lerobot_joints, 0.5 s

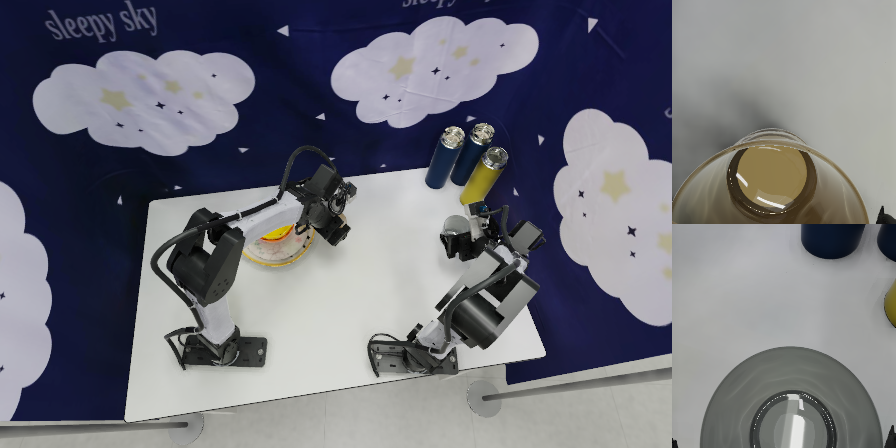R joints -43 90 41 -12 -45 -48, 314 -358 72, 73 30 -61, 33 -94 -6, 91. L joints -35 104 70 -36 6 9, 327 -15 68, 25 -28 -93, -71 -70 2, 91. Camera -135 -46 937, 47 2 -88, 4 -100 0
{"right_j1.pos": -42.9, "right_j2.pos": 90.1, "right_j3.pos": 40.9, "right_j4.pos": -12.4, "right_j5.pos": -45.4, "right_j6.pos": -48.3, "right_grip.pos": 100, "left_j1.pos": -34.9, "left_j2.pos": 104.1, "left_j3.pos": 70.4, "left_j4.pos": -35.5, "left_j5.pos": 5.5, "left_j6.pos": 9.3, "left_grip.pos": 99}

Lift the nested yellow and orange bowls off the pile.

{"right_j1.pos": -36.9, "right_j2.pos": 77.4, "right_j3.pos": 50.1, "right_j4.pos": -28.9, "right_j5.pos": -43.0, "right_j6.pos": -49.1, "right_grip.pos": 77, "left_j1.pos": -31.7, "left_j2.pos": 95.7, "left_j3.pos": 82.8, "left_j4.pos": -53.3, "left_j5.pos": 6.7, "left_j6.pos": 8.9, "left_grip.pos": 56}
